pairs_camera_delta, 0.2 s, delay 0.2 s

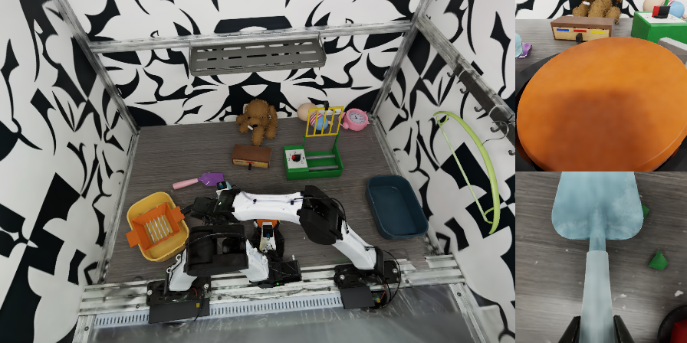R -100 160 939, -5 17 98, 97 -21 8, 23. L 33 210 945, -1 -65 76, 100 -3 -1, 62. Camera 940, -2 -56 -83

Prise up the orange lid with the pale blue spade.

R: position x=-12 y=+37 z=+3 rotation rx=+4.2 ry=+2.5 rz=+7.8 grip=-23 | L: rotation rx=-0.1 ry=+0.0 rz=+0.0 grip=-41
